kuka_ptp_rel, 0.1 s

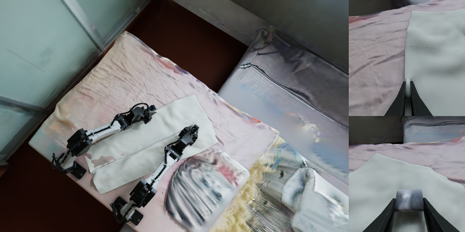R joints -4 136 102 -2 0 0, 640 -274 69, 80 -6 -60, -7 -100 0, 52. L joints -20 140 99 1 4 3, 593 6 27, 70 -33 -63, -42 -91 0, 9. Camera 491 -248 1194, 13 11 -99, 58 -81 -1

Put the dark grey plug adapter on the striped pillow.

R: PTP_REL {A1 -2.16, A2 -3.70, A3 -5.43, A4 1.76, A5 -0.33, A6 -0.12}
R: GRIP(46.2)
L: GRIP(0.0)
